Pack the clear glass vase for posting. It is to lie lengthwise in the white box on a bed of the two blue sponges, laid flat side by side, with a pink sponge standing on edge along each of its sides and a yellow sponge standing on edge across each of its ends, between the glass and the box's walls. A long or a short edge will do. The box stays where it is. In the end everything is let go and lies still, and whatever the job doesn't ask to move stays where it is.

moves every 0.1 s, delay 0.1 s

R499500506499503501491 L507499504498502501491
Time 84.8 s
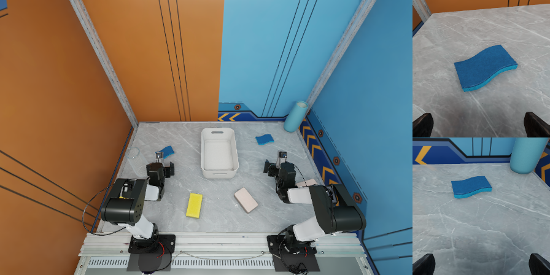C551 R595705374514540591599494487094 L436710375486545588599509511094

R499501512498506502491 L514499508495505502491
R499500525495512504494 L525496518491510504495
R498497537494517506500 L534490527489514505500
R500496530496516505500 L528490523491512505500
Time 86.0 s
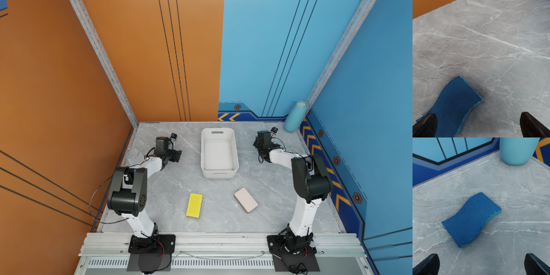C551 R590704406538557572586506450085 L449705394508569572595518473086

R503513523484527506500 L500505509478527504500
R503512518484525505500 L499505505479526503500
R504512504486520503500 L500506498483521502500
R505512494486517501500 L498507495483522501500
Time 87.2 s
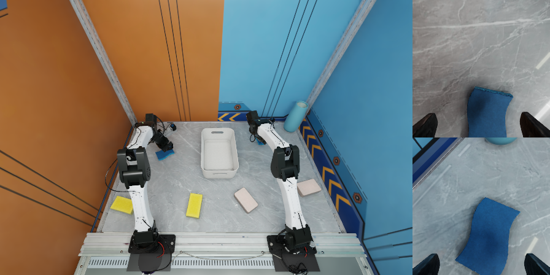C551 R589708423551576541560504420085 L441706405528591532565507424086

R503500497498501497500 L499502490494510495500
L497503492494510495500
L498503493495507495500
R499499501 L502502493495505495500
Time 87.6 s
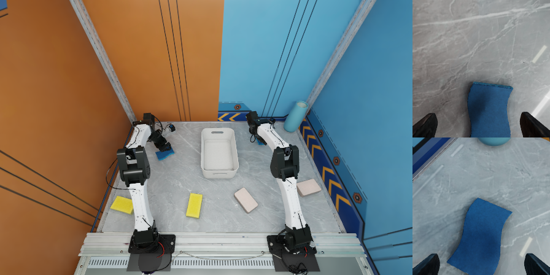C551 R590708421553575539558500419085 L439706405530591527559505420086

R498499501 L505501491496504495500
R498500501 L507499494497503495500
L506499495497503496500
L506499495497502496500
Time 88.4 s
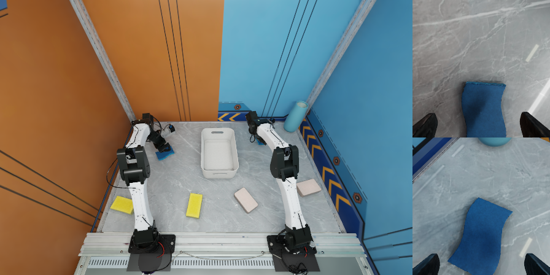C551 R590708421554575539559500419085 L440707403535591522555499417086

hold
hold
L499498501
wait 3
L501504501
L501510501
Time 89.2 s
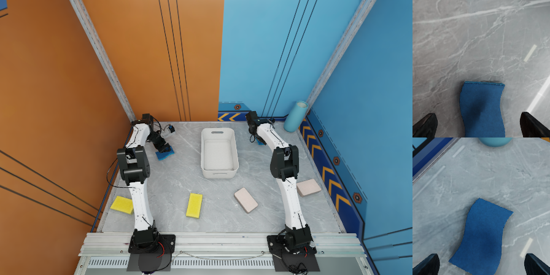C551 R590708422554575539559500419085 L439707403536591521556498417086

L502521501501501501500
L503532499
L503536497
L503534500
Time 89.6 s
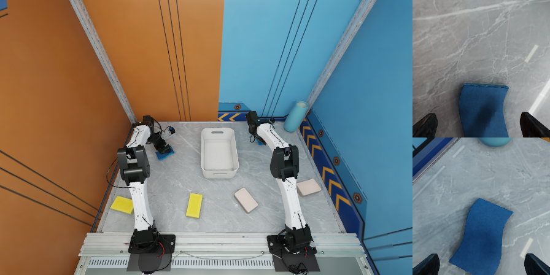C551 R590708422554575539559500419085 L439712403536591522555499417086

L502527501
L502521501
L503515499
L503512498
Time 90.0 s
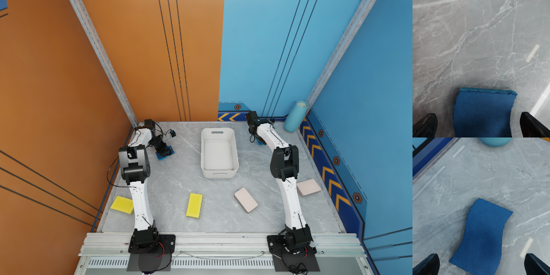C551 R590708422554575539559500419085 L439718403536591523555499417086

L503511497
L503511496
L503511495
L503511495
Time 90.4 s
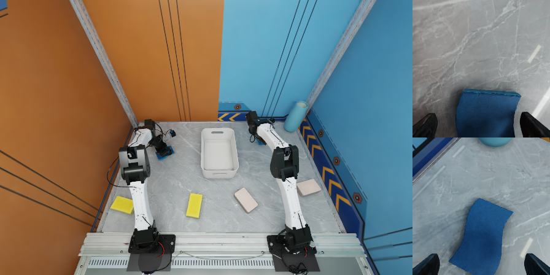C551 R590708422554575539559500419085 L439718404535590524555500417086

L503509495
L501506498
L500503499499501500460
L500501500500501500460
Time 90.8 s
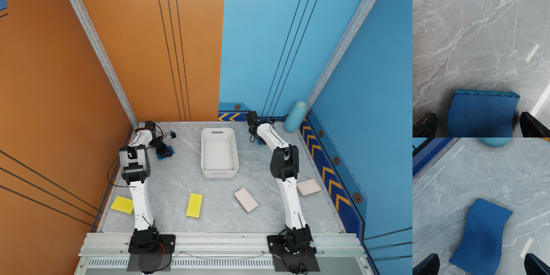C551 R590708422554575539559500419085 L439720403536591522555499417077

L500500500500500500469
L500499500500500500484
L500495500500500500484
L500491500500500500484
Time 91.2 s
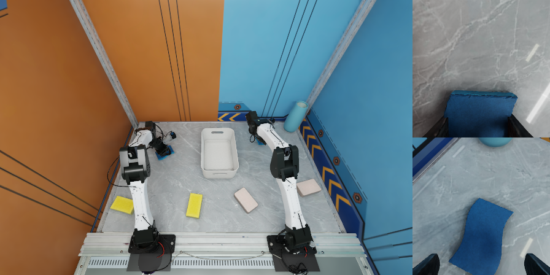C551 R590708422554575539559500419085 L439721403536591522555499416054

L502477500499498500490
L504463501499497500490
L515450502500490501490
L527442502500484501490
L542438498501479500490
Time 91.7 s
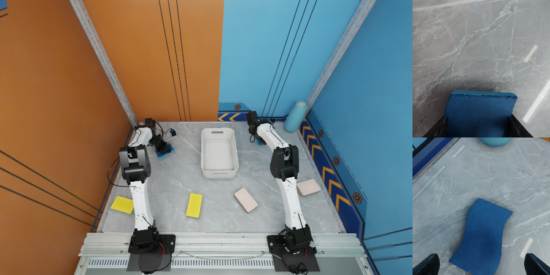C551 R590708422554575539559500419085 L441716403535591521558497419054

L549431498504475498490
L551431499507473497490
L550437497507471497490
L544449499507473497490
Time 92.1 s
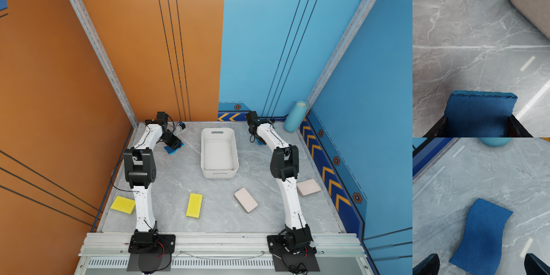C551 R590708422554575539559500419085 L459700401531591527571497430054

L538458501507474497490
L532461501507476497490
L530462502508476497490
L532459502509477497490
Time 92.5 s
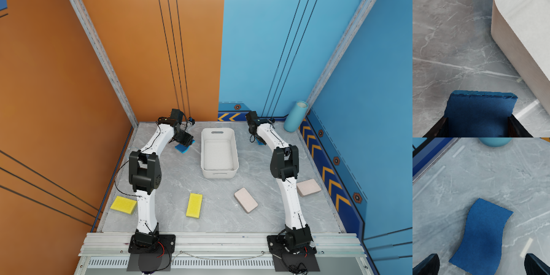C551 R590708422554575539559500419085 L473694400527590533582496442054

L534456503511478497490
L536456504512478497490
L537454507514477497490
L536453508514477496490
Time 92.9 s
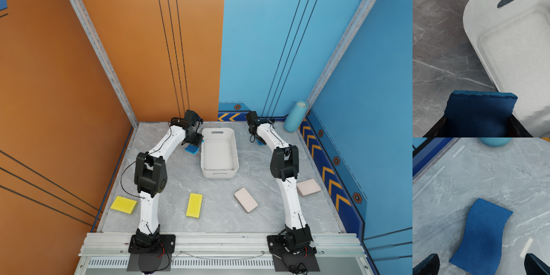C551 R590708422554575539559500419085 L487690397520590538591498458054

L537461508514476496490
L536472507512476496490
L535485506510476497490
L532496506508478498490
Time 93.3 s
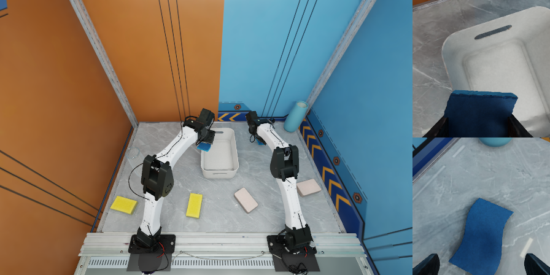C551 R590708422554575539559500419085 L500682397517586549596498471054

L526498505508479498490
L519495506508481498490
L514490507509483498490
L511487508509486498490
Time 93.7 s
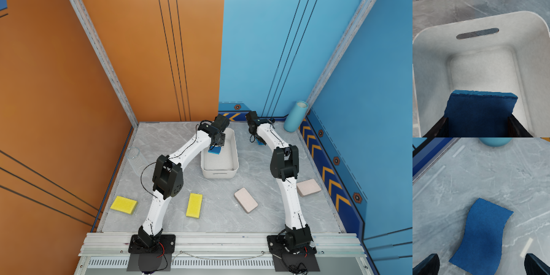C551 R590708422553575539559500419085 L513687396509584553599499486054

L506486507508488499490
L505488506508490499490
L504489506507491499490
L505490506507492499490
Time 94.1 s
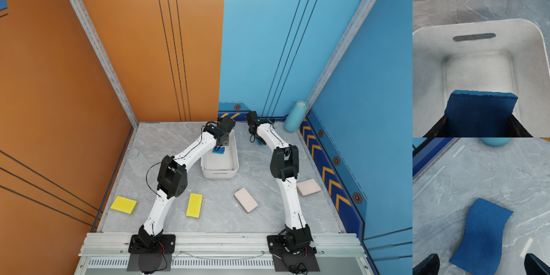C551 R590708422553575539559500419085 L516687396505582556600499493054

L506490506507493499490
L506490506507493499490
L506489506507493499490
L504487506507494499490
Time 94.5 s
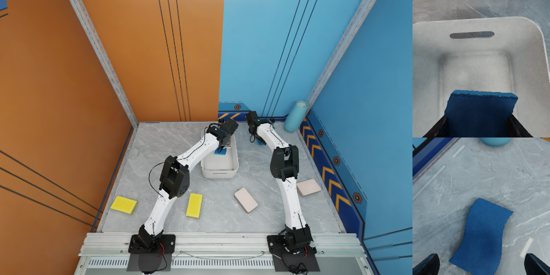C551 R590708422553575539559500419085 L518689396503582558600499497054

L501486506506495499490
L499485506506496499490
L498485506506496499490
L498485506506496500490
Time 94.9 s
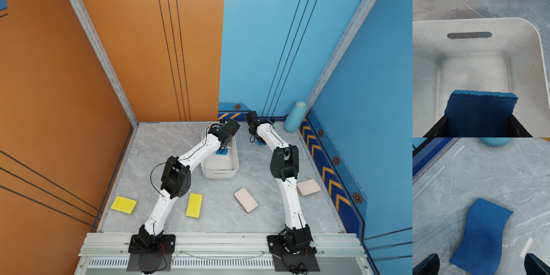C551 R590708422553575539559500419085 L520689396502581558600499498054

L498485506506496500490
L499486505505497499490
L500490503504498499490
L500494502
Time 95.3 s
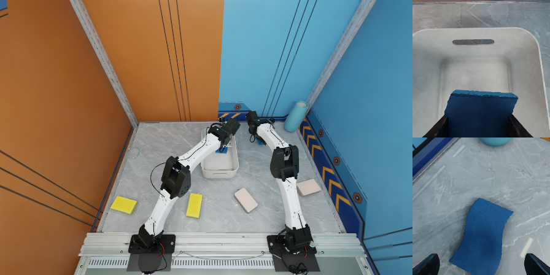C551 R590708422553575539559500419085 L519687397500579561600499501053

L501495501
L502496501
L501496500
L501497500
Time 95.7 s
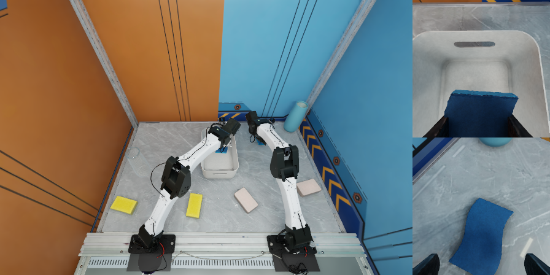C551 R590708422553575539559500419085 L519686398500578562600499502053

L500497500
L500498499
L500498499
L500498499
